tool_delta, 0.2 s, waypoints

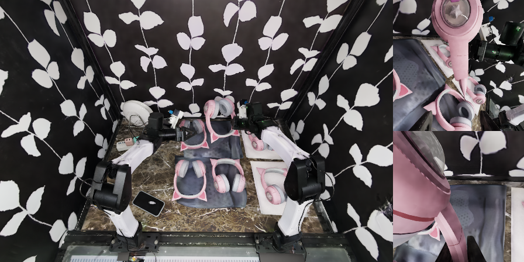R 208 680 627, -33 63 70, 94 27 20, 14. L -13 648 524, 93 24 29, 37 -72 -59, 58. Camera 897, 1 77 64, 100 -2 0

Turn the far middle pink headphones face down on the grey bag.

R496502504499498501486 L516494514498511494501
